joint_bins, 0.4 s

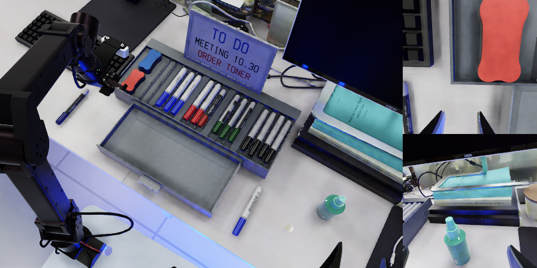R joints 12 1 1 -2 1 10, 241 -256 164, 98 19 -8, 18 -97 -17, 88. L joints 23 99 80 -56 6 24, 351 435 97, 20 0 -98, -2 -100 0, 28. Camera 25 -26 867, 38 21 -90, 48 -88 0

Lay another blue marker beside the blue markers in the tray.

128 128 128 128 128 128 255 156 127 120 129 133 155 84
